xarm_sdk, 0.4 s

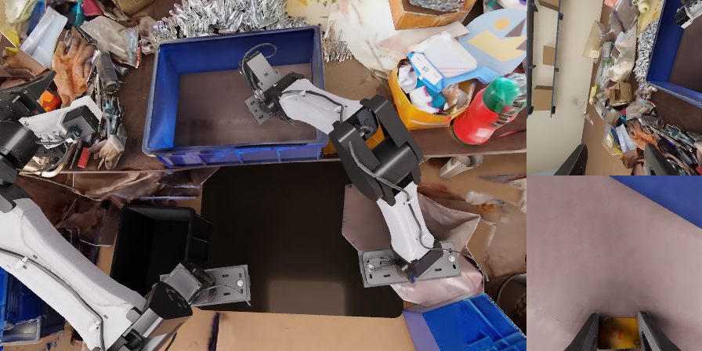R 436 40 28, 41 20 -89, 45 -89 0, 38. L 312 325 416, 86 -30 -41, -46 -14 -87, 51. Camera 10 -3 873, 27 8 -96, -11 -99 -11
right.set_servo_cartesian([435.6, 39.8, 28.1, 179.8, -26.9, 26.6])
right.set_gripper_position(353)
left.set_servo_cartesian([311.6, 324.8, 415.6, -115.0, -15.3, -102.2])
left.set_gripper_position(474)

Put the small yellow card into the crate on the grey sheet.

right.set_servo_cartesian([441.0, 42.2, 36.0, 180.2, -28.4, 26.4])
right.set_gripper_position(316)
left.set_servo_cartesian([311.8, 325.0, 415.3, -115.1, -15.3, -102.2])
left.set_gripper_position(483)
